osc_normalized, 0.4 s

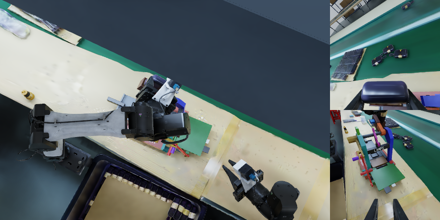R 209 -170 203, 37 84 -41, 91 -41 0, 23. L 323 128 270, 83 32 -45, 8 -88 -47, 60. Camera 64 -26 1053, 24 12 -96, 45 -89 0

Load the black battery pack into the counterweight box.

[0.000, 0.000, 0.000, 0.000, 0.000, 0.000, 0.51, -0.004, 0.036, -0.071, 0.000, 0.000, 0.000, 0.60]
